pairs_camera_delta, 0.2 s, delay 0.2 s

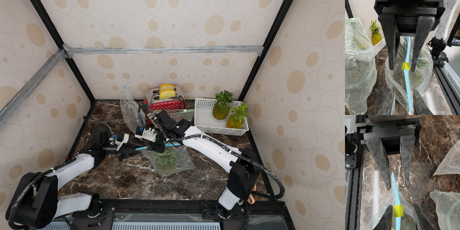R -111 146 732, -63 45 63, 11 -75 65, 30. L -163 165 748, 99 6 13, 4 75 -67, 26. Camera 878, -1 -64 -77

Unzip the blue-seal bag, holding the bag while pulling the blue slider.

R: position x=-3 y=+1 z=-3 rotation rx=+0.4 ry=-0.9 rz=-0.2 grip=-30 | L: position x=+3 y=-4 z=-7 rotation rx=+2.4 ry=+0.4 rz=-0.2 grip=-26
